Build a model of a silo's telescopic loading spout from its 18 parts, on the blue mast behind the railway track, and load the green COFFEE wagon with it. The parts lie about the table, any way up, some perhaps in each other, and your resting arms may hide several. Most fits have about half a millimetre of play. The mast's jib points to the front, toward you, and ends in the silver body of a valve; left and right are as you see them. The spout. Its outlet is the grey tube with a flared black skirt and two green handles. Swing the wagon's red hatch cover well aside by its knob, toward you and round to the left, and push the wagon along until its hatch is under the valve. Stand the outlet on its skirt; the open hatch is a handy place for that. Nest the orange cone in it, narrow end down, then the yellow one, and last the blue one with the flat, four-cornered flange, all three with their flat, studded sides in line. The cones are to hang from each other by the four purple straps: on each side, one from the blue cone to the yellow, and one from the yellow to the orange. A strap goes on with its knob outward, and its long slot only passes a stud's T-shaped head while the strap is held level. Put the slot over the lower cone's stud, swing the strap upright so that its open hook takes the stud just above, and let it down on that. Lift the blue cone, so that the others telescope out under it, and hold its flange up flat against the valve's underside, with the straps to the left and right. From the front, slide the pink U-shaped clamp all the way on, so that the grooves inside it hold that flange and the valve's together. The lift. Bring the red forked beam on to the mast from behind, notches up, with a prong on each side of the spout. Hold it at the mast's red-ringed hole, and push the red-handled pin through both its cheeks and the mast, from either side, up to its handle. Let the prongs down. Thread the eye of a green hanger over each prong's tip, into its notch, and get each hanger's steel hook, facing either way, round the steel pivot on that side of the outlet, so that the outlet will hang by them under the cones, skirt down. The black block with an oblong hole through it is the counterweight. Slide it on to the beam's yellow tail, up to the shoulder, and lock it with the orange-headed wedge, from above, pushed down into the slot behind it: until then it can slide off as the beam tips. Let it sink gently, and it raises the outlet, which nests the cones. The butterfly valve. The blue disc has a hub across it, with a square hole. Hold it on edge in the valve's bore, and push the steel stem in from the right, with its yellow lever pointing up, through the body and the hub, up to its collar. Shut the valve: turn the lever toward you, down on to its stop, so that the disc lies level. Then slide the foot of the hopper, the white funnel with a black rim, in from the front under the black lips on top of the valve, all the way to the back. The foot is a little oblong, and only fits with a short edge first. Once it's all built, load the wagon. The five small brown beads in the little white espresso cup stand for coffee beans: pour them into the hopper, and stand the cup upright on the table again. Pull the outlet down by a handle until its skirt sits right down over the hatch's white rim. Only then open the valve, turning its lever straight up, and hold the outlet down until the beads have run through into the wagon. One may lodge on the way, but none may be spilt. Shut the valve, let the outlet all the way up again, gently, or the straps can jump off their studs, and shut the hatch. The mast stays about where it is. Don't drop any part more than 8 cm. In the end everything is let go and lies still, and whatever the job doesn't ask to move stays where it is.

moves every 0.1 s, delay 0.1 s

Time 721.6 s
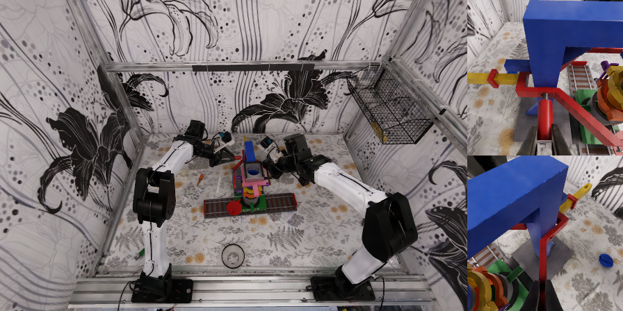C551 R528674388440564548563500577007 L500676399587549510512498401014

R500498501501498496493 L515498498502503499490
R500497500501500495493 L515498498502503499490
R500498499501502496493 L514498498502503499490
R499498498501503496493 L511498498501503499490
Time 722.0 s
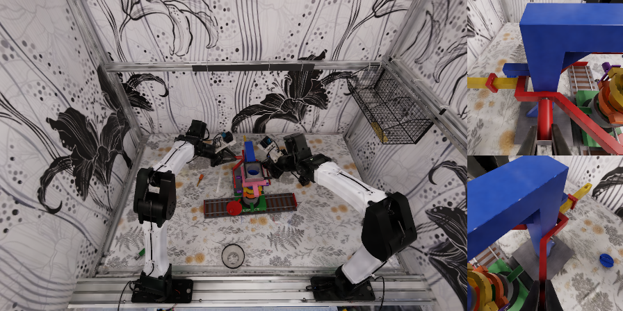C551 R528674388441565548563500578007 L501676399586549510512500401014

R499499498501503498493 L507498497
R499500498501504500493 L507498497
R499501498501503502493 L507498497
R500502499500502503493 L507498497
